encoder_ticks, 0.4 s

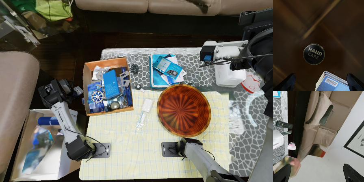R joints -10 69 103 -58 0 -111, 314 -283 466, 90 -16 -41, 44 29 85, 92. L joints 34 181 110 -5 -3 -13, 402 502 -314, 19 18 -97, 72 -69 1, 92. Camera 54 1 736, 34 -1 -94, -1 -100 1
1935,2836,3219,1389,2046,782,92,2429,4103,3303,1990,2017,1904,92

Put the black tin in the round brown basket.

1935,2836,3219,1389,2046,782,92,2435,4104,3328,1983,2002,1902,92
